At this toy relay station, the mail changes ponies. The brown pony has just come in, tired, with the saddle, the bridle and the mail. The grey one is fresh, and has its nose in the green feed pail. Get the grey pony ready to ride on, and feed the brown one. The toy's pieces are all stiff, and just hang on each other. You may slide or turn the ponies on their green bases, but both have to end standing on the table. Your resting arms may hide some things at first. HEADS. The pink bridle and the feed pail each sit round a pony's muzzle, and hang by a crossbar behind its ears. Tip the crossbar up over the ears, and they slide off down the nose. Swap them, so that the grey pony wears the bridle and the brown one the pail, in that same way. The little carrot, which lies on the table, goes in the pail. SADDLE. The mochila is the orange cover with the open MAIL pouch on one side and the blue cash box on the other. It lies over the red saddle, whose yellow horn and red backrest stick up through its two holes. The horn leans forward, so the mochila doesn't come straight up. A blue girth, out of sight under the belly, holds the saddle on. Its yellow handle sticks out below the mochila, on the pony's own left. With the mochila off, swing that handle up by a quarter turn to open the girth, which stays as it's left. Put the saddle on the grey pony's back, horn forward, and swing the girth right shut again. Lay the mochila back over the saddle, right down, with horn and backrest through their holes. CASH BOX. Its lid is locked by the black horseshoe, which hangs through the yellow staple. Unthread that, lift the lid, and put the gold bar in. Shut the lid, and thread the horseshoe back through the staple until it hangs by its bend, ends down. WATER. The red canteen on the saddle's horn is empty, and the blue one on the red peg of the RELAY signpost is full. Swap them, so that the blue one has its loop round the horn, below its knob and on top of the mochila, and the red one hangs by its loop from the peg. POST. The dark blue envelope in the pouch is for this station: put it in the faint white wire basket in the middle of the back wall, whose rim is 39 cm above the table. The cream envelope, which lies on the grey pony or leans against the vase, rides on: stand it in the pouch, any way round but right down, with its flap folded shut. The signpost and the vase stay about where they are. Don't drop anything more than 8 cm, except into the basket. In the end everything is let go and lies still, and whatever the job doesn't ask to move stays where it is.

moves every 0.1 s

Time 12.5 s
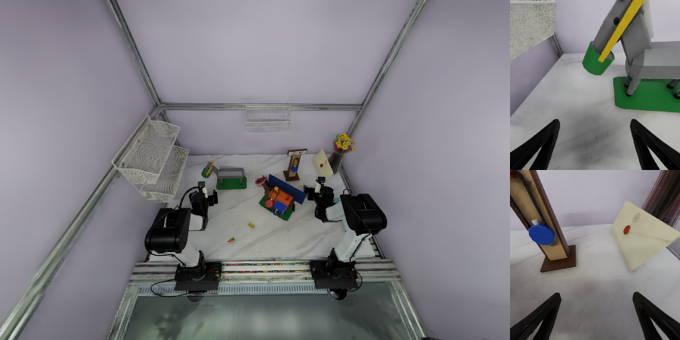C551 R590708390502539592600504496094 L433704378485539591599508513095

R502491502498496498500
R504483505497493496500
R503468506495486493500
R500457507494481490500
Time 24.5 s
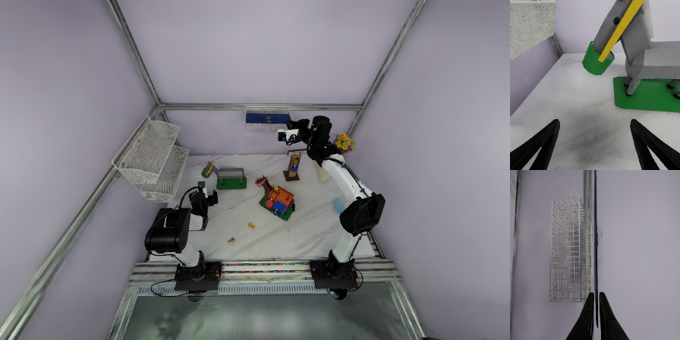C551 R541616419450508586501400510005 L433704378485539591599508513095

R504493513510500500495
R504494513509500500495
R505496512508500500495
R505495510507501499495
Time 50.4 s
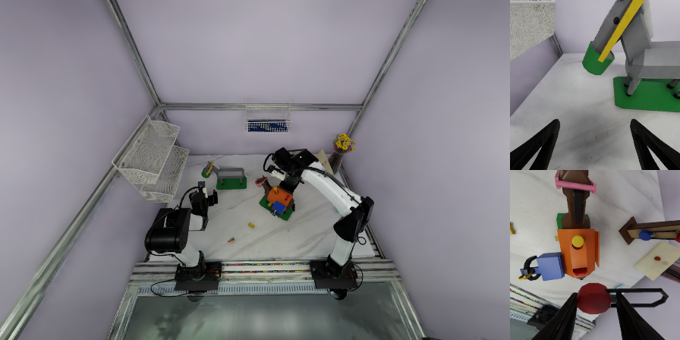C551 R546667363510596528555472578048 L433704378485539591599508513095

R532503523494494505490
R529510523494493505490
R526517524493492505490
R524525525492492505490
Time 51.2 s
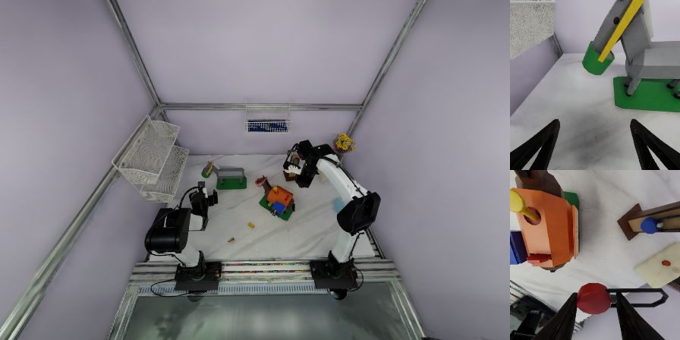C551 R564675373502599515550485586048 L433704378485539591599508513095

R517549522492493503490
R515551519492492503490
R512552516493492503490
R509553515494492502490
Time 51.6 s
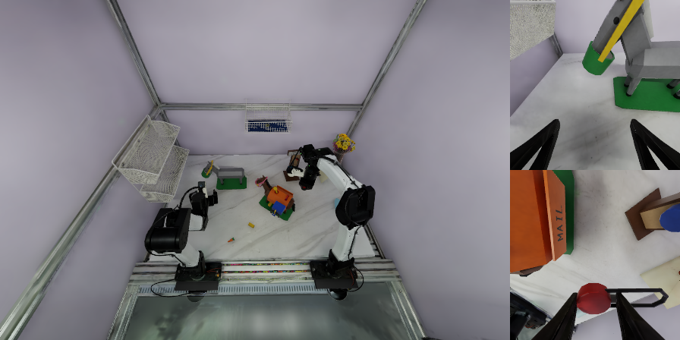C551 R571688376501600507545493589048 L433704378485539591599508513095

R508554513494492502490
R507551511495492501490
R505541510496494502490
R503536508498495502490
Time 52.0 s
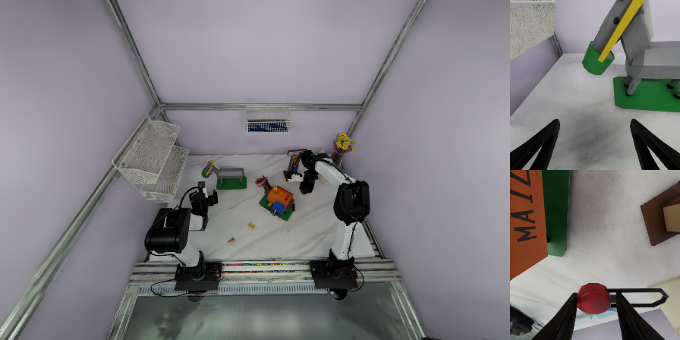C551 R573700378501600503538497592048 L433704378485539591599508513095

R501532507498497502490
R501532505498497501490
R501530505498498501490
R501528504497499501490
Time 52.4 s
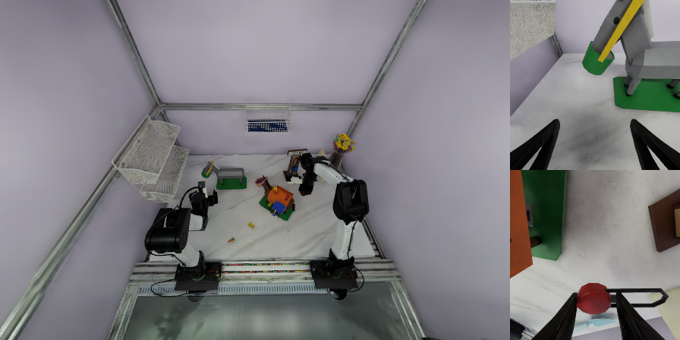C551 R573705378501600503535497594048 L433704378485539591599508513095

R501526503497499501490
R501525503497499501490
R502525501497499501490
R502525501497500501490
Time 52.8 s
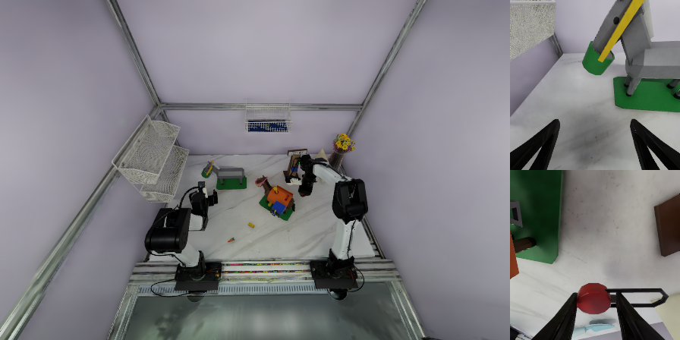C551 R573708379501600503533497594048 L433704378485539591599508513095

R502523501497500501490
R502520501497500501490
R502517501497500501490
R502516501497501501490
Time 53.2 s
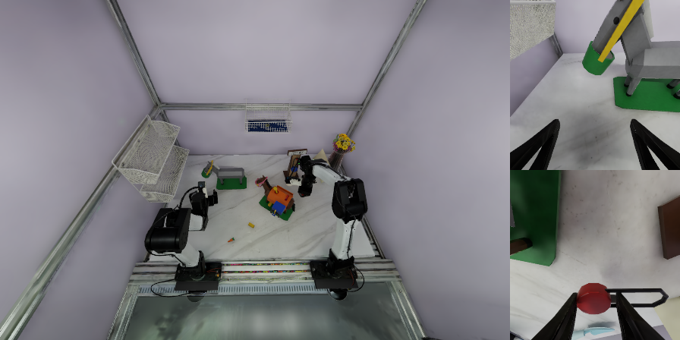C551 R573710379501600503533496594048 L433704378485539591599508513095

R502516500496501501490
R502516500496501501490
R502513499496501501490
R501507500
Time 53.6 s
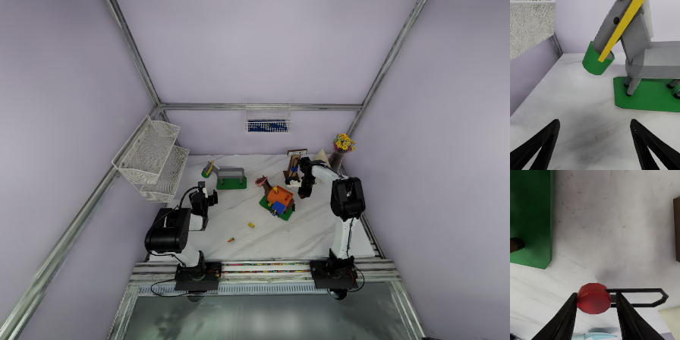C551 R574714379501600500533500594048 L433704378485539591599508513095

hold
R499499501
hold
hold
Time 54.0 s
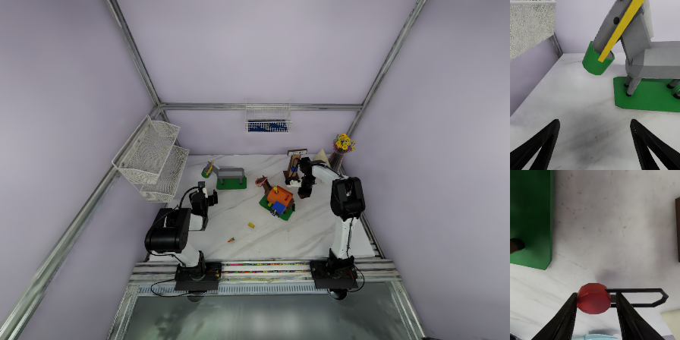C551 R574714379500600500533501594048 L433704378485539591599508513095

hold
R500504501
R499509501
R499512501
R500514499
R500514498
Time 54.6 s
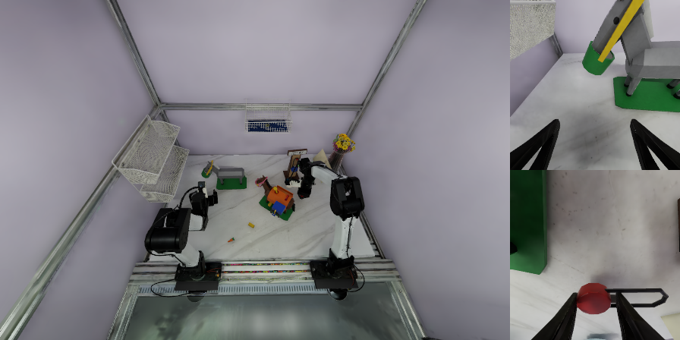C551 R573716379500600500533500594048 L433704378485539591599508513095

R500513498
R500512498
R500513498
R500510498
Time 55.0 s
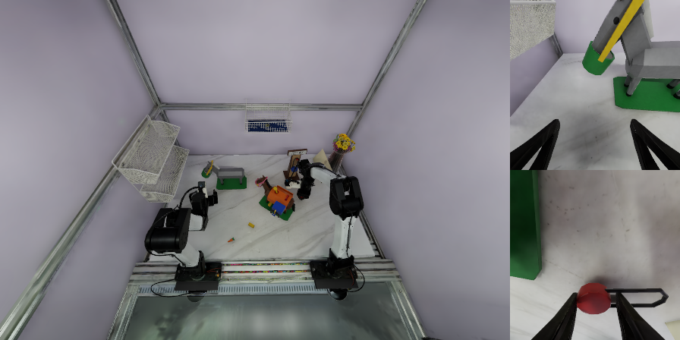C551 R573719379500600500533500594048 L433704378485539591599508513095

R500508498
R500505498
R500504497
R500504496
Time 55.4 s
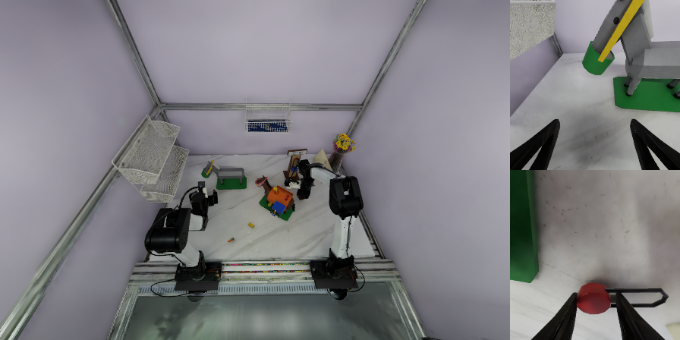C551 R573720380500600501533499594048 L433704378485539591599508513095

R500504496
R500503497
R500502498
hold
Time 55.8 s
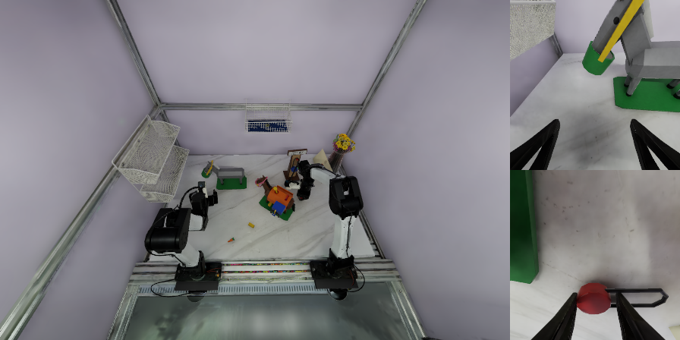C551 R573721379500600500533500594048 L433704378485539591599508513095

R500501499500501499519
R499500500500501499519
R500500500500501499517
hold
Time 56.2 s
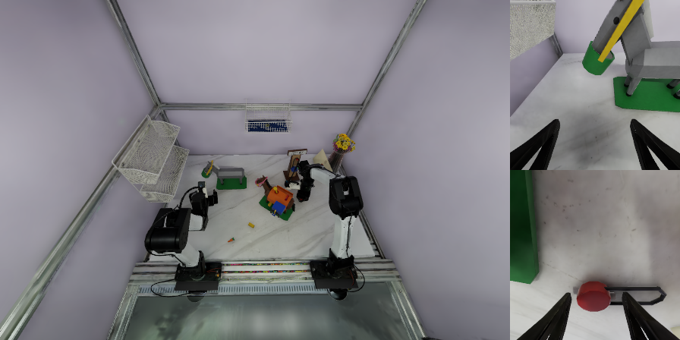C551 R573721379500600500534500594066 L433704378485539591599508513095

hold
hold
hold
hold
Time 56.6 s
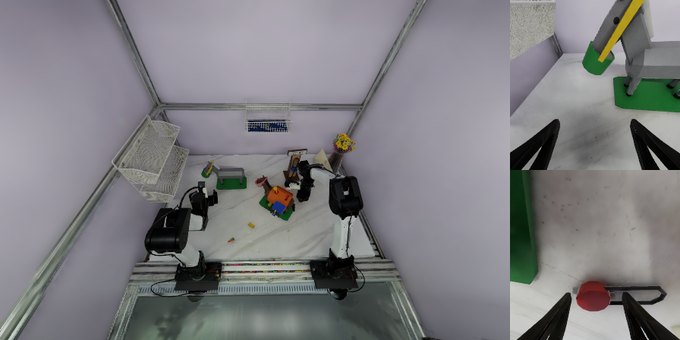C551 R574721379500600500535500594066 L433704378485539591599508513095

hold
hold
hold
R499492500 L512498494498504500500
R499485500 L523496487496509501500
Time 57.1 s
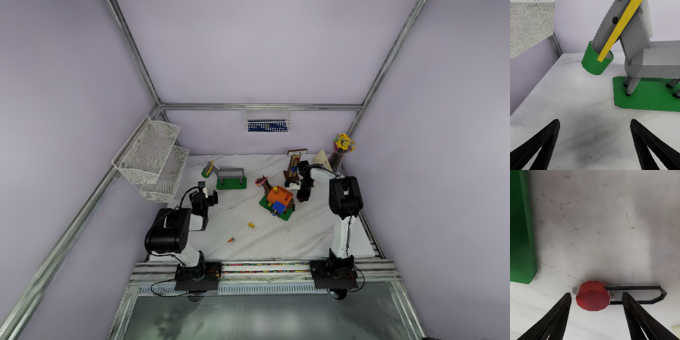C551 R574721379501600499535500594066 L434704378486539591599508512095

R499473501501499501500 L534491482494513501500
R498463503 L539489479493514501500
R498457502503499501500 L539493478490514501500
R503453498504503502500 L538499475487513502500
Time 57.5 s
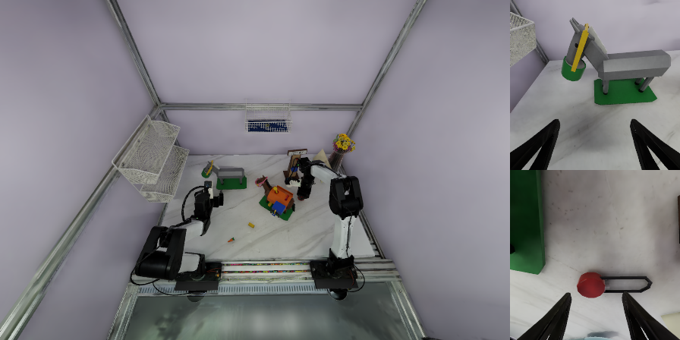C551 R574715380501600499535500594066 L446696373499540592600508498095

R508452492505507503500 L536502474485512502500
R512452490506510504500 L536499475486512502500
R515456491508513504500 L535496475487511502491
R517462490508515505500 L534495474487510502491
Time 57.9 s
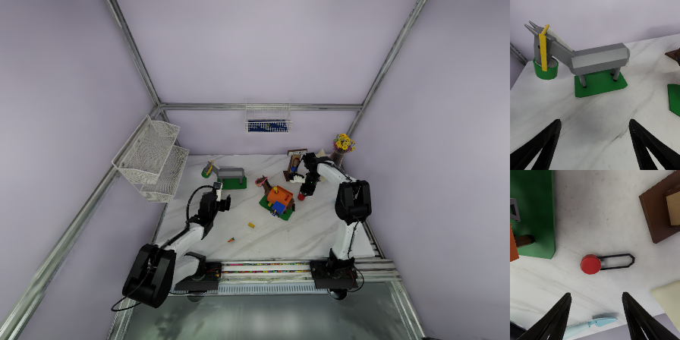C551 R577703378499600506543495590066 L460693366512548587598509481089

R516468489508516505500 L533494474486509501495
R516471490509516506500 L532493475486508501500
R515471492510516506500 L531492475487507502500
R515471495511516506500 L530493474487506502500
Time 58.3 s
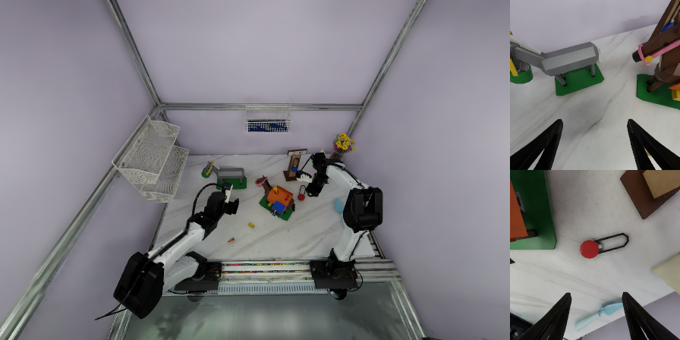C551 R583697374498599511557492582066 L473689359523556579594507467087

R515471497512516506500 L529493474487505503500
R515473497513517506500 L529492475487504503500
R515474497513517506500 L528492476488504503500
R514474498513516506500 L527493477487504503500
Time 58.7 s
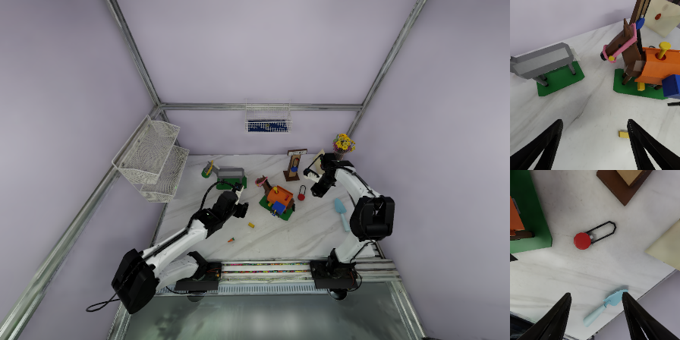C551 R588692371498598517568489572066 L484684352530563572591504458087

R514473500514516506500 L527494477487503504500
R515474499514516506500 L528492478488503504500
R515474499514516506500 L529491479489503504500
R516474499514516506500 L528492479489503504500
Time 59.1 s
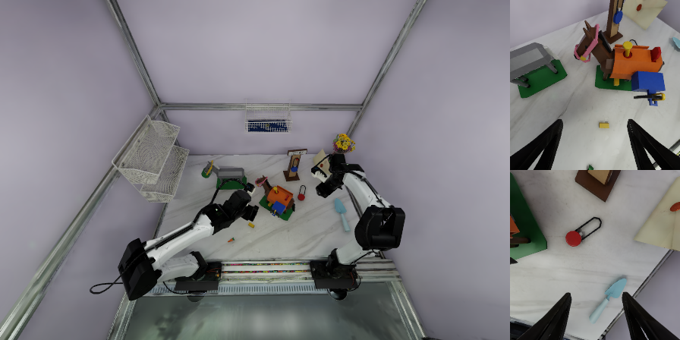C551 R594687369498596527581485557066 L498679345536571561586501449087

R515474500514516505500 L528492480489502505500
R515475499514516505500 L530493481489502505500
R515475499514516505500 L531495482490502505500
R517475499514516505500 L531496483490502505500
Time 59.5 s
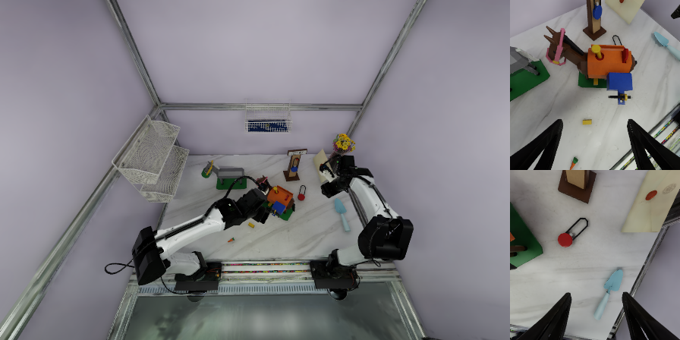C551 R599682367500594535589484542066 L511676339538576552582498443087

R511479502512512504500 L517500487492500505500
R511479502512512504500 L519504492493500506500
R513479500513513504500 L524508494494500507500
R517477499514515504500 L533509496494501507500
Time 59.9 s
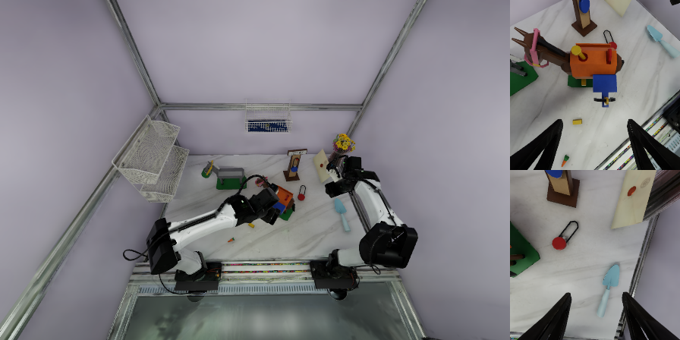C551 R603679365503592540595485528066 L521676337537581546580497441087

R518474498515516503500 L529519504496500506500
R517473500516516503500 L520526513498498506500
R518474500515516503500 L516531519500497505500
R522473498516519503500 L512520515501498502500
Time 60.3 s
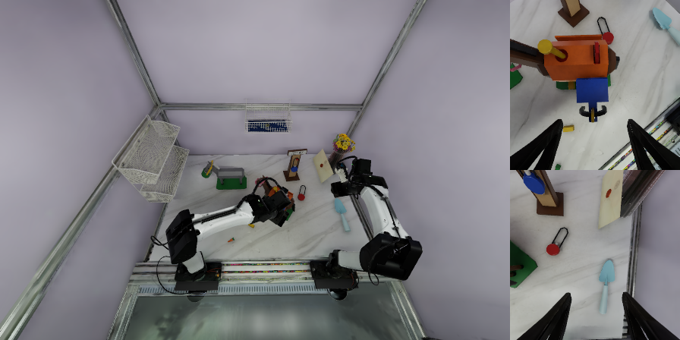C551 R609675363507588547598486511066 L529685338532585542579501439087

R526470497517521504500 L507506511502498500500
R528468495519523504500 L502496507503498499500
R528467495519524504500 L500495506503498499500
R519473499516517502500 L499495506502498500500
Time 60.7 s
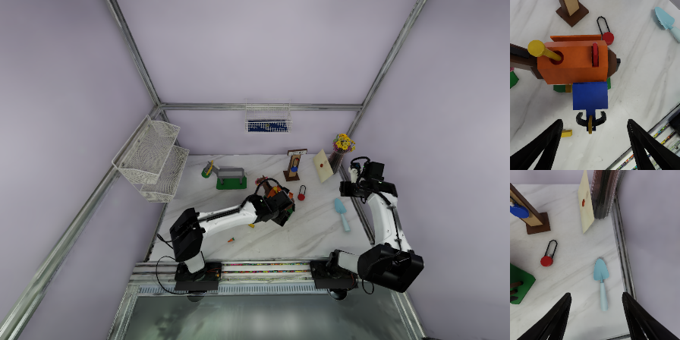C551 R616670360514583553599490490066 L530687339532585543580500439087

R518475500515515501500 L499496505
R518477501514514501500 L498496505
R520477499514515501500 L498496505
R516477500513512500500 L498497504
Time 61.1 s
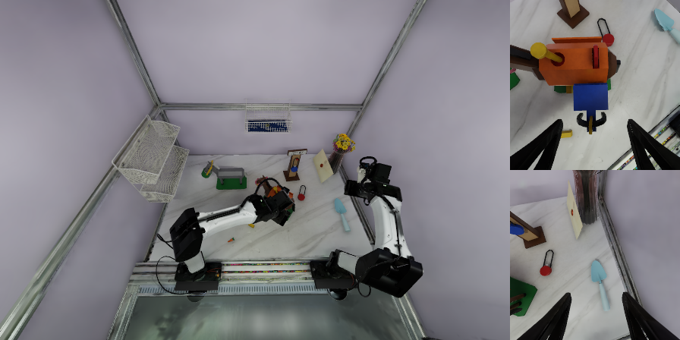C551 R620666358520580557596495474066 L530686340532584544580501440087

R514478501512510499500 L498498503
R513480502511509499500 L498500502
R513480502511509499500
R513479502511509498500
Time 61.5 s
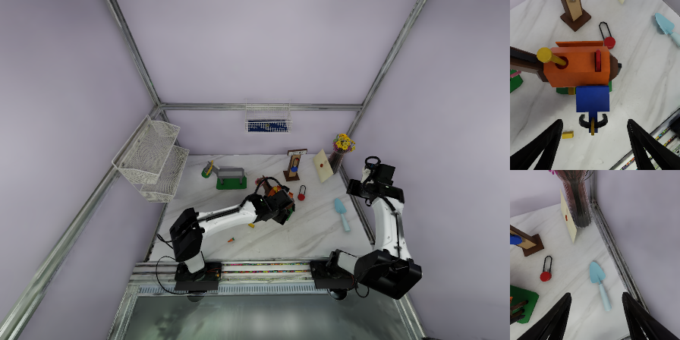C551 R623665357523578558594498466066 L530685341532583545580501441087

R513478501511509498500 L499502499
R514478501512509498500 L499502499
R512479502511507497500
R509480503510505497500
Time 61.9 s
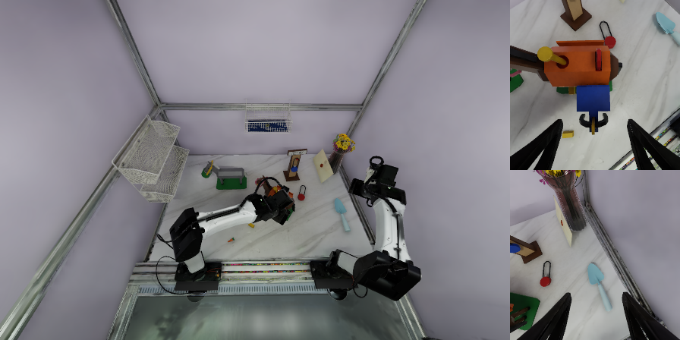C551 R625664356525577558591501459066 L530685341532584545581501441087

R506482504509503496500
R506483504508502496500
R506483504508502496500
R505483504508501496500
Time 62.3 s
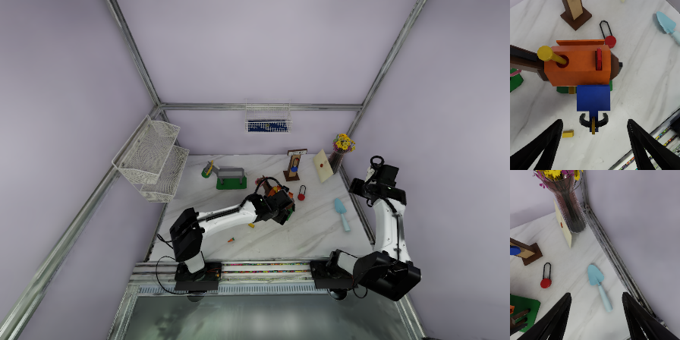C551 R626662357527576560591501458066 L530685341531584545581501441087

R505485503507501496500
R504489503505501497500
R502496502
hold
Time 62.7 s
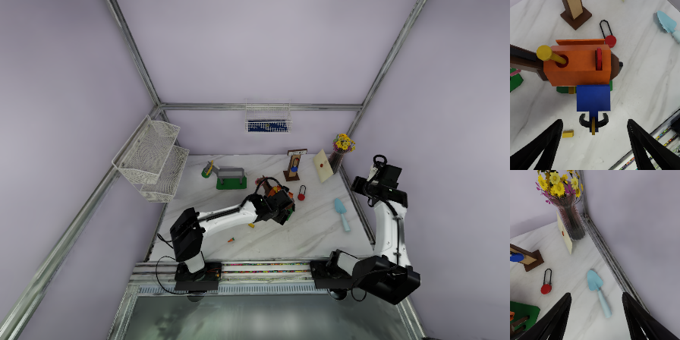C551 R627659358530571564590501457066 L530686341531584545581502441087

hold
R500503500
R499502500
R499502500
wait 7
L501510503
L503521507500499499500
L503520506
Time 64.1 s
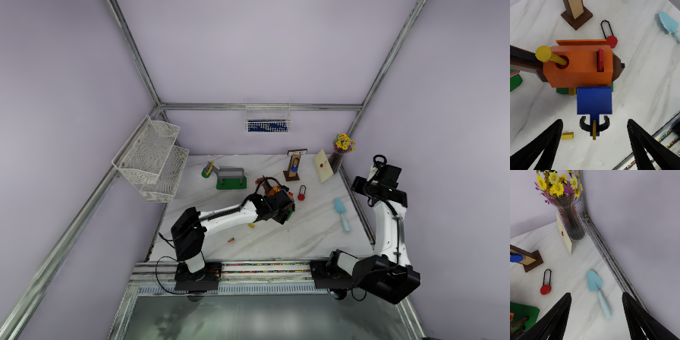C551 R627659358530571564590501457066 L530688342531584545581502442087

L505524507
L507521508
L508519509501500497500
L507519508
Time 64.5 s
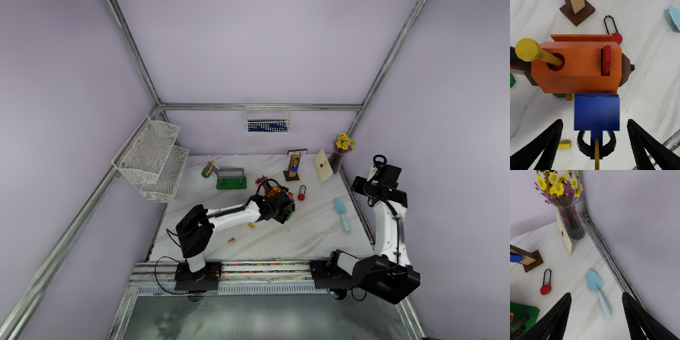C551 R627659358530571563590501457066 L531693345530584545582501443087

L506516505
L507513504
L505513503
L504512502
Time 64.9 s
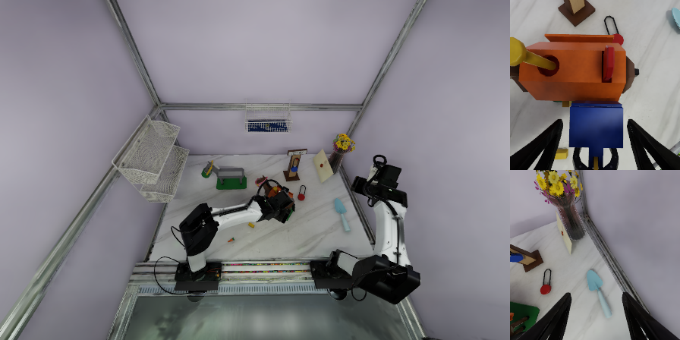C551 R627659358530571563590501457066 L533696347531583546583500444087

L503507502
L504502503501502499500
L504500502
L504499501501502498500
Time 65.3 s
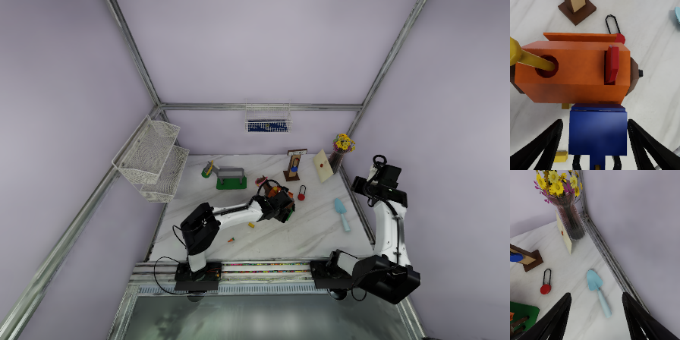C551 R627659358530572563590501457066 L533697347531583546583500444087

L504499501501502499500
L504499501501502499500
L504500500
L504499501501502499500
L503500501
L503500500
hold
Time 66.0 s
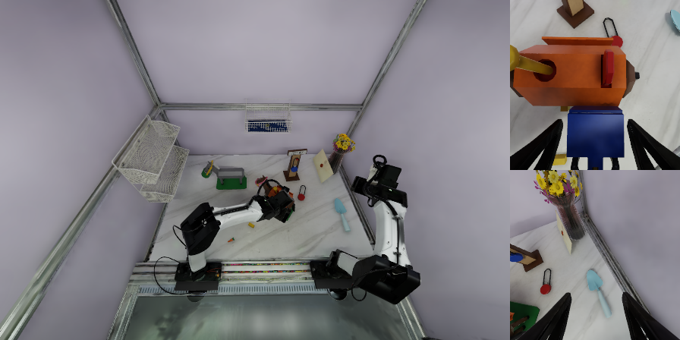C551 R627659358530572563590501457066 L534697348532583546582500443087

hold
hold
hold
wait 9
L499501499500500500460
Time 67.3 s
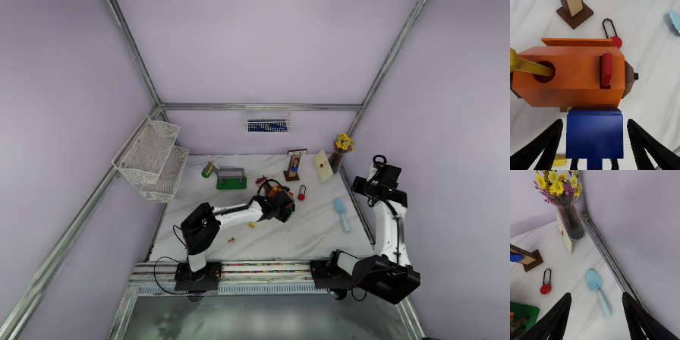C551 R627659358530572563590501457066 L534697348533583546582500443077

L499501499500500500460
L499501499500500500460
L499501500500500500460
L499501500500500500460
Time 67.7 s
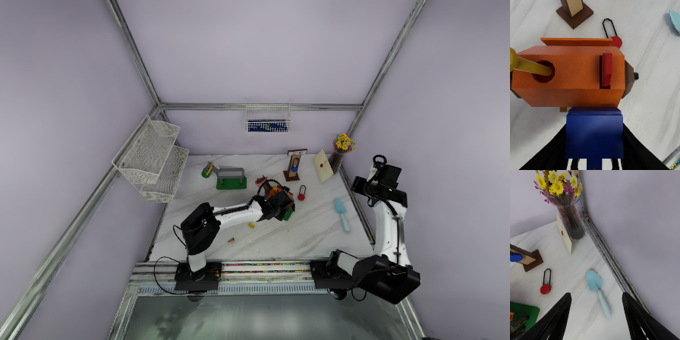C551 R627659358530572563590501457066 L534697348533583546582500443056

L499501499500500500460
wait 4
L500492500498500497490
L502484500497500494490
L502481499495500491490
L502478499493501490490
L502477499493501488490
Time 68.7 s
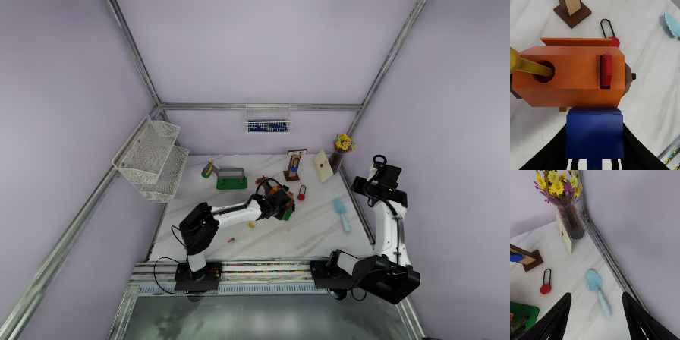C551 R627659358530572563590501457066 L534696347536583543581495442056

L503476499493500488490
L502477498493500488490
L502478497493500488490
L501477497493500488490
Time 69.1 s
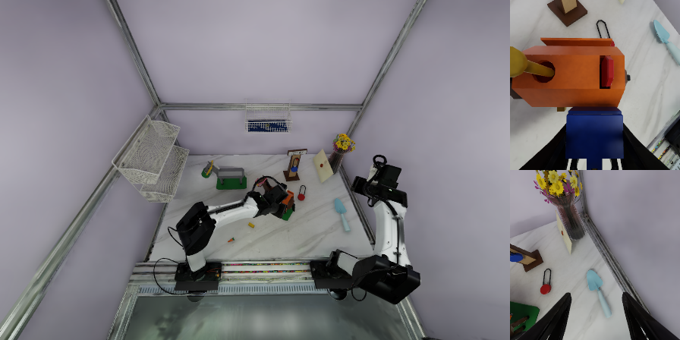C551 R627659358530572563590501457066 L534694347542583537580485442056

L500476497494500488490
L498477499496500490490
L496478500497500492490
L495478503501499496490
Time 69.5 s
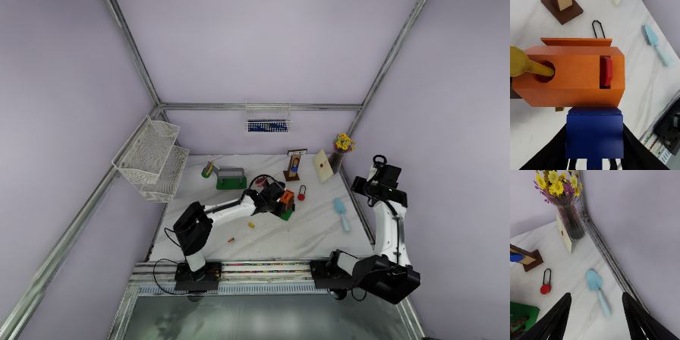C551 R627659358530572563590501457066 L534692347547582532578477442056

L495478505504499499490
L495478504507499504490
L495478504509499508490
L494466504510498507490
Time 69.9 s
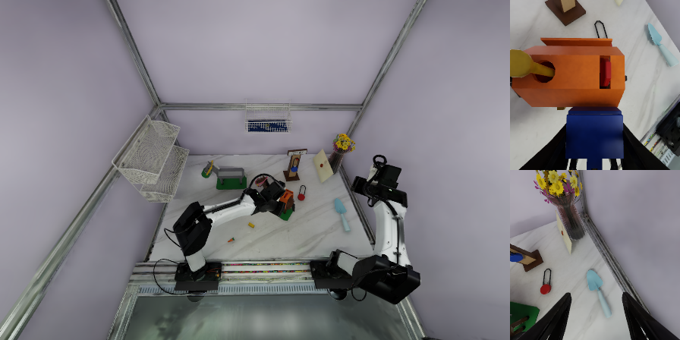C551 R627659358530572563590501457066 L533691348544583534579482442056

L495456503509498505490
L495464503507499503490
L495474504505499501490
L495483505504499500490
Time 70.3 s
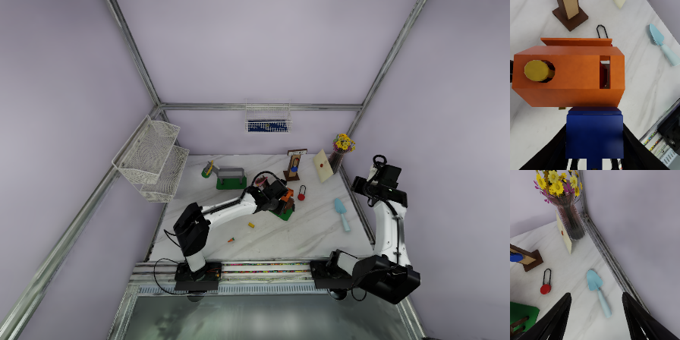C551 R627659358530572563590501457066 L533687347540584536580486442056

L495485505504498500490
L495485505504498500490
L496485504504499500490
L496485504504499500490
L496485504504499500490
L496485504504499500490
L496485504504499500490
L497485503503499500490
L498485503503499500490
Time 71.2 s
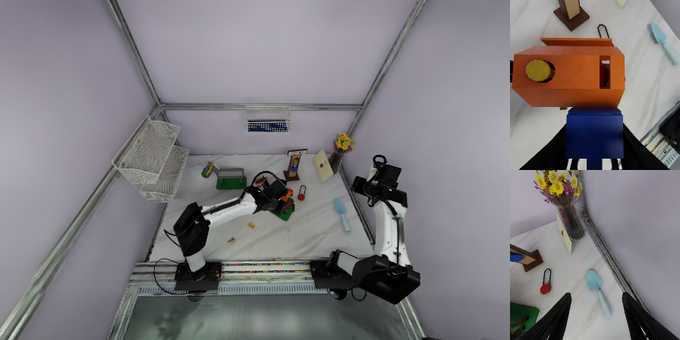C551 R627659358530572563590501457066 L532687348539585537580488442056

L499486503503499499490
L500488503503499498490
L503492501501500497490
L504496501
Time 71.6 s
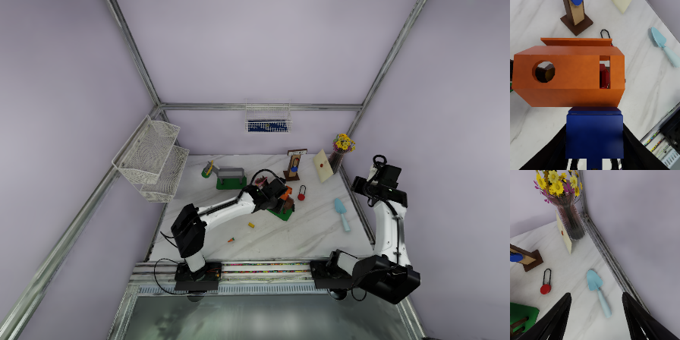C551 R627659358530572563590501457066 L530683348538584539581490443056

L505500501
L504501500
L504501500
L504502500
L504501500
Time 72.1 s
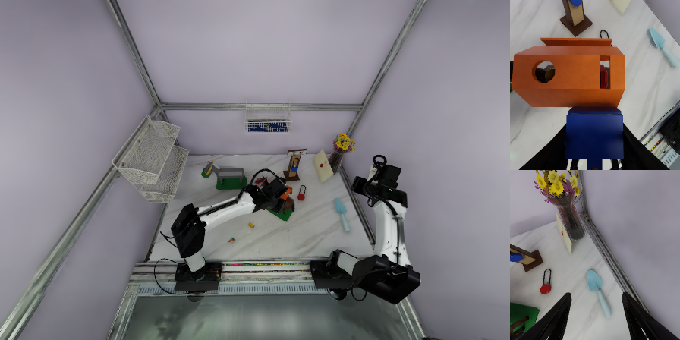C551 R627659358530572563590501457066 L531683348539584539581489442056

L504501501
L503501501
L503501502
L502502502
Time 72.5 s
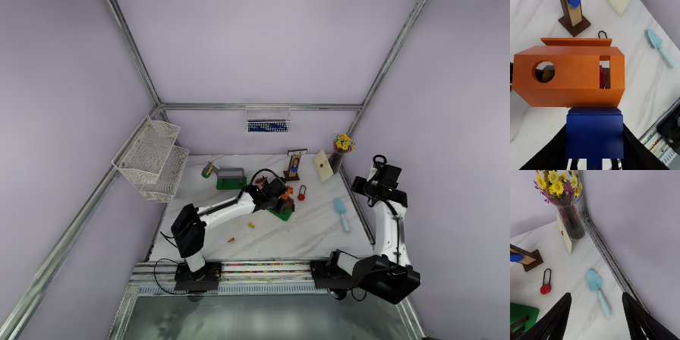C551 R627659358530572563590501457066 L531683348540583539581488442056

L501502501
L500503501
L500503501
L500503501
